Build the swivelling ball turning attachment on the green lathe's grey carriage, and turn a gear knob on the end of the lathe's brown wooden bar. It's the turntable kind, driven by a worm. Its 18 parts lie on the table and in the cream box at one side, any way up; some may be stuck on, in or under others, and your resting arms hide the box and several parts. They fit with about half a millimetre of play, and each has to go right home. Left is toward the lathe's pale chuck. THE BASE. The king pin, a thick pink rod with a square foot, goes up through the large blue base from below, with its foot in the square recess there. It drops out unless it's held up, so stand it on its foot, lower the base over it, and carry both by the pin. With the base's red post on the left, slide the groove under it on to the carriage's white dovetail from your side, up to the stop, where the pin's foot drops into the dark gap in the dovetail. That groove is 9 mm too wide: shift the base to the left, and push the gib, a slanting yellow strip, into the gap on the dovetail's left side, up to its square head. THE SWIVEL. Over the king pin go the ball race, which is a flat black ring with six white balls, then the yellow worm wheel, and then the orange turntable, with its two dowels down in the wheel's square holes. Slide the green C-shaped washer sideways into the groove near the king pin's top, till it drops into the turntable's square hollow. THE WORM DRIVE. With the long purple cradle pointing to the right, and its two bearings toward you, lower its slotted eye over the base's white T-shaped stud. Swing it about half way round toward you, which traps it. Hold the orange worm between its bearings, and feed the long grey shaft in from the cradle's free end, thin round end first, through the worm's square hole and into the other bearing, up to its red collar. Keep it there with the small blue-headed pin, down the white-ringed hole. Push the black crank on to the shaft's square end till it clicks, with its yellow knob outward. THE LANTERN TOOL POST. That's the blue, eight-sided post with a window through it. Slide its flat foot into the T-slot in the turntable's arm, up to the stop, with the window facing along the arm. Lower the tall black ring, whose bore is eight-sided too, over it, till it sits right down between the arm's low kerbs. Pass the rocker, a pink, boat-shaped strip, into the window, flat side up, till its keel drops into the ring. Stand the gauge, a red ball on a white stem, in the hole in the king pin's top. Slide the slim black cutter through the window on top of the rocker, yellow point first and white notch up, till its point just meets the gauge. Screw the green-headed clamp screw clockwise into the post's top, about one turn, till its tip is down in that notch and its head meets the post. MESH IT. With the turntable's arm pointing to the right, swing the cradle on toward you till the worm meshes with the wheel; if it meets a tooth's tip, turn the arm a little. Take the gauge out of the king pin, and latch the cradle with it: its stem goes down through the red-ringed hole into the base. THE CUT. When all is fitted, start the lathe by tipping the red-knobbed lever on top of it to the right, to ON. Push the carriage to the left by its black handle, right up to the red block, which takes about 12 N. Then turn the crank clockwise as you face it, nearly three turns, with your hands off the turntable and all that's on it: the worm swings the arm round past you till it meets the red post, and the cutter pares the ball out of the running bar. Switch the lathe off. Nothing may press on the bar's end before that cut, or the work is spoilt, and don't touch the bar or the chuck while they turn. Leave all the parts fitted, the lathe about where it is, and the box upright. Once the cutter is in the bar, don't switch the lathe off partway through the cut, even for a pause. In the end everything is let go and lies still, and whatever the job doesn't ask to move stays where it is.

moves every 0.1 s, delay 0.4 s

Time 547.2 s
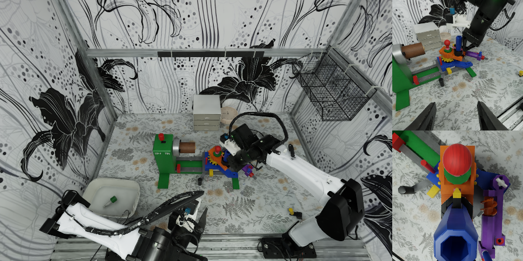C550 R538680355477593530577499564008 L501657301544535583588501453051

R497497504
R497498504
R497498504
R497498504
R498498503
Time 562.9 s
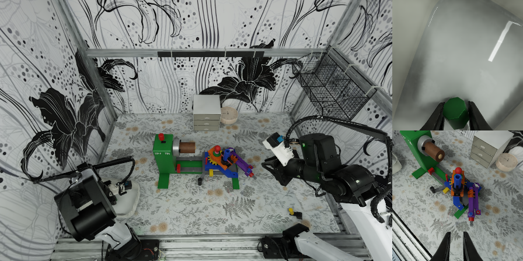C550 R558642332453570554574498567018 L405718326511599504535500407027

L501493497
L499493500
L498493501
L497493502
L497494503
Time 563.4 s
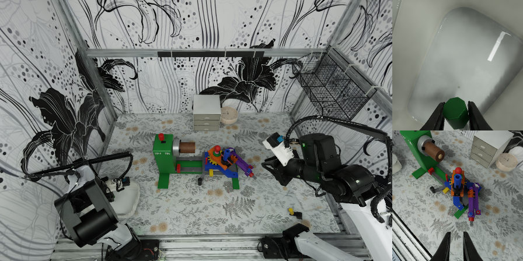C550 R558642332453570554574498567018 L404710327511599504536500407027

L497495502
L498498501
hold
hold
hold
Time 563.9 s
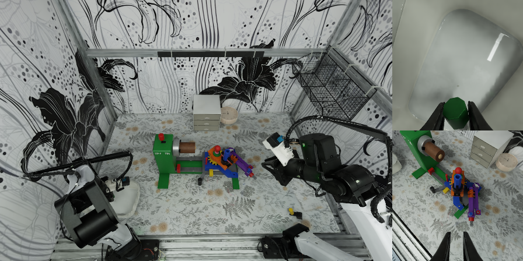C550 R558642332453570554574498567018 L404709327511599505535500406027

R503508502500499503500 L514490499498500505490
R506517503500497507500 L528480497497499509490
R510526505504494513500 L545467489498498517490
R510524505510490518500 L552462477499494523490
R506520505519485522500 L549466481508491525490
R502517507526482524500 L540470492517488526490
R499514505532481522500 L535474515528487520490
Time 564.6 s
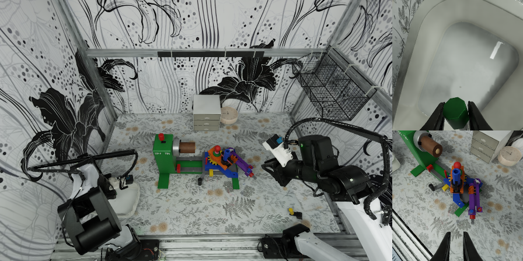C550 R560649333453571552576502565018 L410703329505600507531505405027

R498511503536481520500 L535473535537487515490
R497505498537482516500 L540471547541488505490
R498501494536484513500 L546467553545489498490
R496491494528487507500 L554463551544491490490
R495484495521489503500 L562461547543492485490
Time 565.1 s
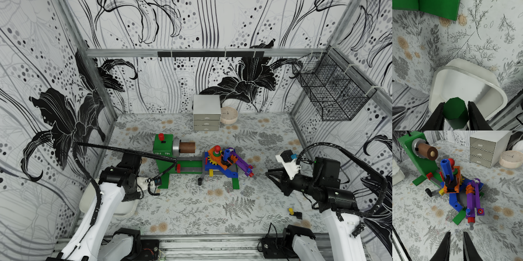C550 R568667335436549559572513568018 L435688328482594529518532407027

R495481497515492501500 L568460539540493480490
R496486497510494501500 L572456533539494476490
R498490498506496501500 L574451524537494470490
R498493497504497501500 L576446518536493466490
R499495498503498501500 L577441511533492461490
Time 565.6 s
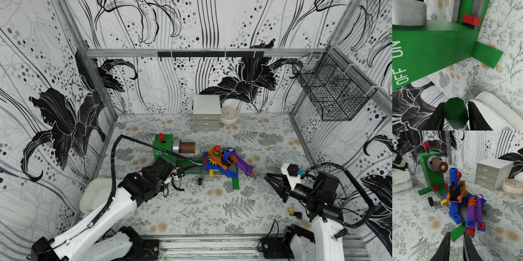C550 R568672334425523561564502577018 L458678341487574566518568429027

R500497499 L577438505530491457490
R500498500 L575437502527488452490
L574438500525485449490
L569446513522479448490
L563454524520474449490
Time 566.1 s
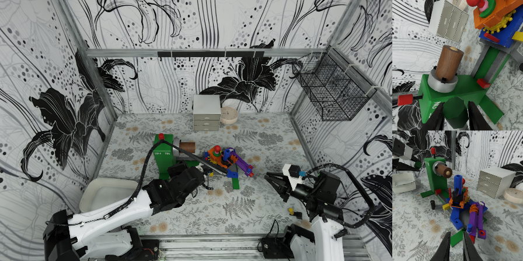C550 R568669334422518560560498580018 L489667345509548587537580452027

L548467536517471454490
L535478539515471459490
L518486535513475466490
L509492530512478472490
L503496521510483478490
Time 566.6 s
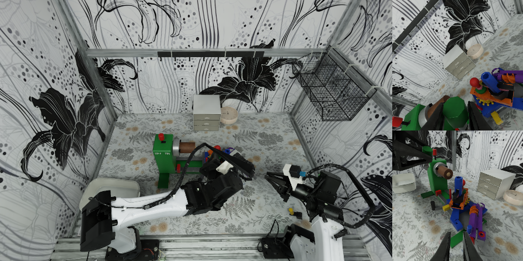C550 R567669334421518559560497580018 L522652348514521597576561476027

L503499516509486482490
L501504511507489486490
L500508509506490488490
L498506507505492491490
L497503505505493492490
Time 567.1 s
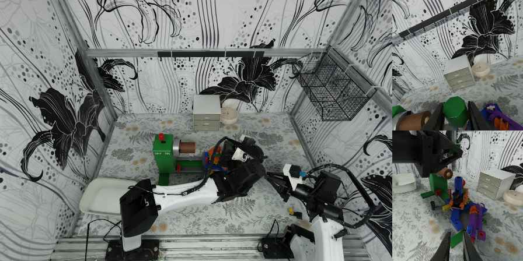C550 R567669334421518559560497580018 L532650360497509599593537500027

L497499504505493493490
L496499503504494494490
L496501503504494495490
L497501503504494495490
L497502503503495496490
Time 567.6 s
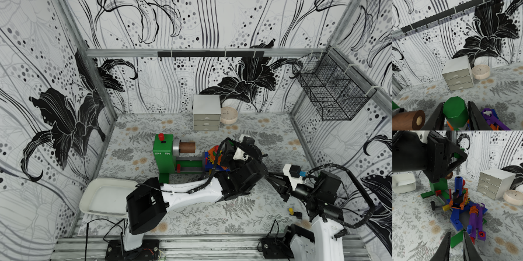C550 R567669334421518559560497580018 L533652362493508599595532504027

L498502502502497497490
L499499501501498498490
hold
hold
hold
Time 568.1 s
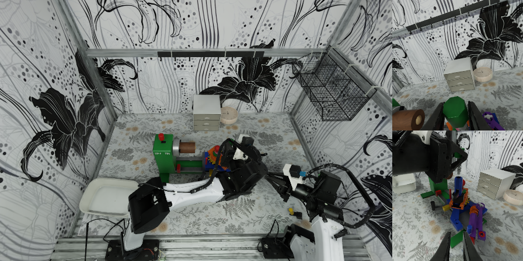C550 R568669334422518559560497580018 L533652362489505599596528509027

hold
hold
hold
L501502500
L500502500
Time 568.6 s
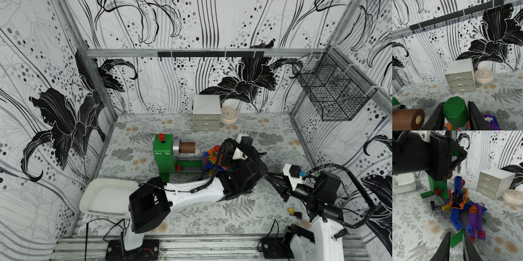C550 R568669334422518560560497580018 L532651363487504599596525511027

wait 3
L500504500
L500507500500499500490
L499509500
L499508500
L498506500
L498504500
L498504500
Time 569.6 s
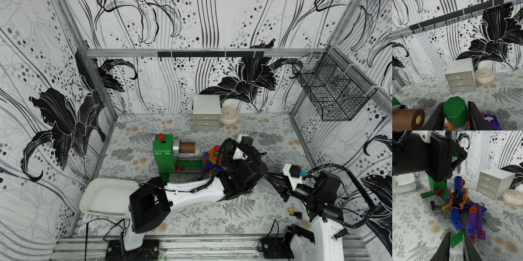C550 R568669334422518560560497580018 L532652363487504599596526511027

L498504500
L498504500
L498504500
L498504500
L498503500
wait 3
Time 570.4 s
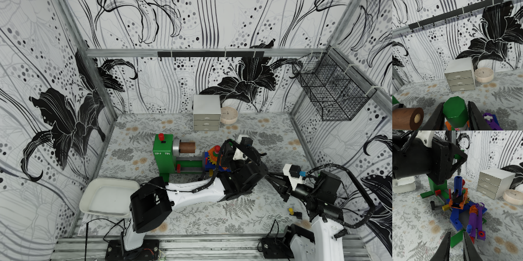C550 R568669334422518560560497580018 L533653363487504599596526511027

hold
hold
L500501500
L500503500
L500505500
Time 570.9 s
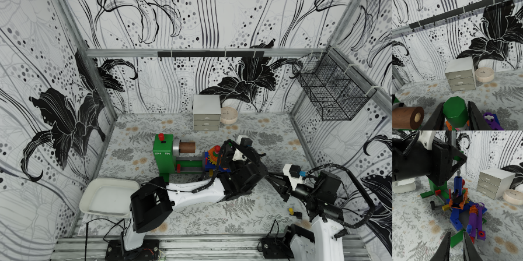C550 R568669334422518560560497580018 L532654363486504599596526512027

L500506500
L500504500
L500502500
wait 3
L501501500
L501503500
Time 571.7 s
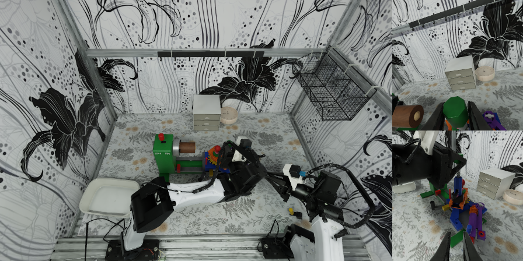C550 R568669334422518560560497580018 L532655363486504599596526512027

L500504500
L500505500
L500506500
L501507500
L501509500
L501509500
